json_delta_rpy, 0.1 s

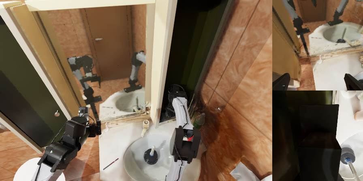R 412 -300 173, 21 -8 -97, -95 -27 -18, 32. L 280 176 316, 84 1 -54, 0 -100 -1, 92. Camera -69 -60 895, 71 -1 -71, -3 -100 -1

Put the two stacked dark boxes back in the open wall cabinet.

{"right": {"position": {"x": -0.1, "y": -0.2, "z": -1.8}, "grip": 0.29}}
